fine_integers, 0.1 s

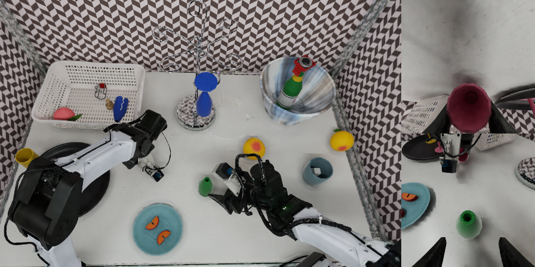R 246 -78 80, 42 70 -58, 85 -52 0, 71. L 372 193 42, 34 32 -89, -73 69 -3, 47. Camera -12 4 851, 49 -4 -87, -2 -100 3
24598,-7786,7985,-21339,-11976,-11020,7112,37177,19299,4163,-10695,24551,2174,4691

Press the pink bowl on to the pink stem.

22993,-8585,10063,-19341,-11848,-11862,7156,36436,19624,3639,-10698,24797,2483,272
